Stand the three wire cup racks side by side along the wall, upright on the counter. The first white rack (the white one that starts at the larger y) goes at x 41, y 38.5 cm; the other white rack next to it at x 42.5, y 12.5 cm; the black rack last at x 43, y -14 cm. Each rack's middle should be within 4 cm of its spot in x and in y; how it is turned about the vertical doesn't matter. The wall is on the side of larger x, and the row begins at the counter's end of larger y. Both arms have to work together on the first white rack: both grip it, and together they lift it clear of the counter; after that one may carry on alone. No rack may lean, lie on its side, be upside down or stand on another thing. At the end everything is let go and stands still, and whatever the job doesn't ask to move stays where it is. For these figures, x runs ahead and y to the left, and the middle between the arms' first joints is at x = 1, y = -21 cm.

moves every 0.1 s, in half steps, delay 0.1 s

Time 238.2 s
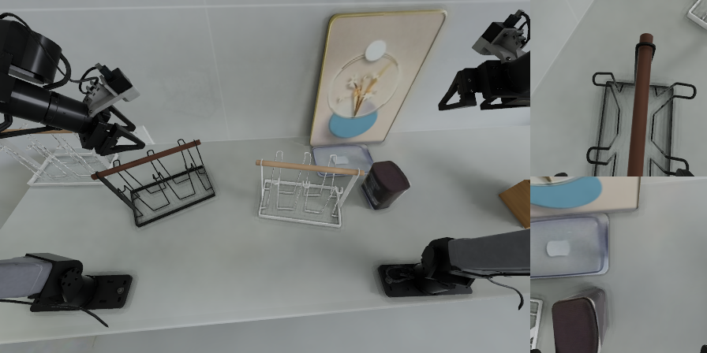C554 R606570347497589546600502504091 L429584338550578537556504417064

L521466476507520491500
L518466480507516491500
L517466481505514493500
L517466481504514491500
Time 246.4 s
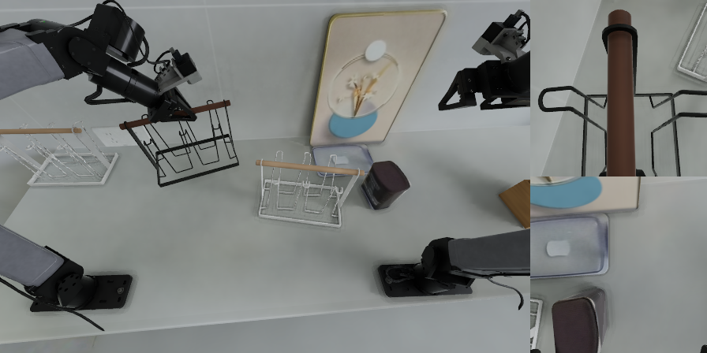C554 R606570347497589546600502504091 L459584359561574527533507406014

L627544567490522503490
L607558553488518507490
L589566541488514507490
L557572522486510508490
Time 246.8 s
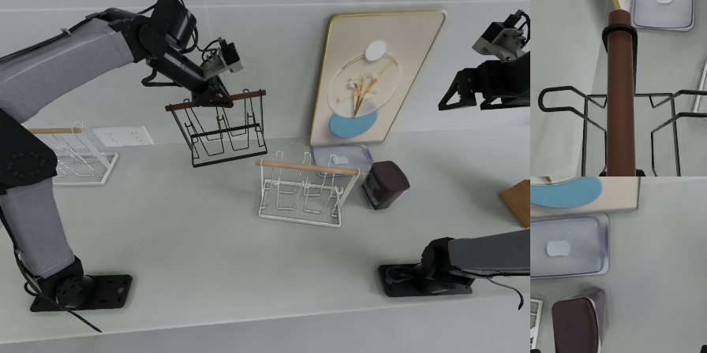C554 R606570347497589546600502504091 L480585373565573521522509403014

L537572511486508508490
L520568502486504508490
L513564499490504506490
L510554497490502506490
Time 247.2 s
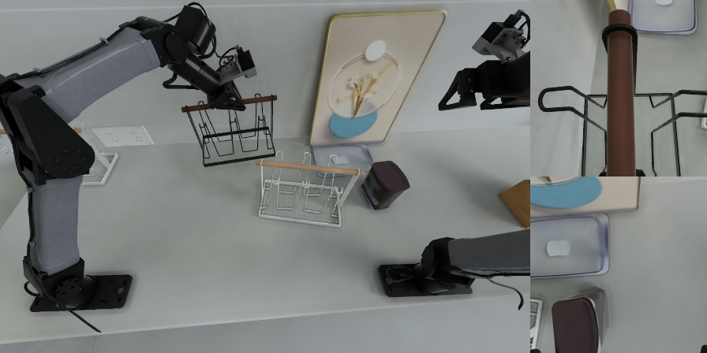C554 R606570347497589546600502504091 L486590376565574518519507402014

L509550495491502505490
L509550495491502505490
L509550495491502505490
L510550497491502505490
L508550498491502505490
L508544498491502505490
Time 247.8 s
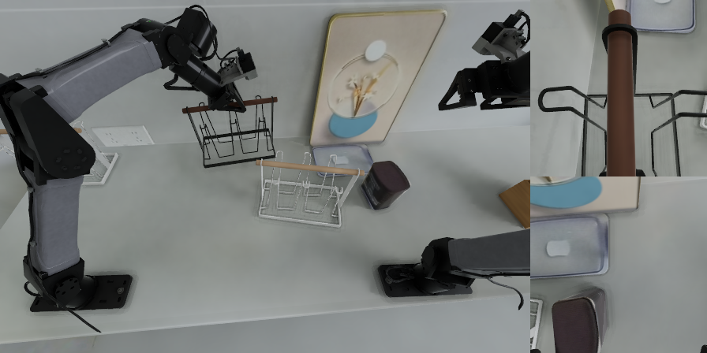C554 R606570347497589546600502504091 L486592375565575517518506402014

L505536501493502504490
L504524502
L501506502
L500494500
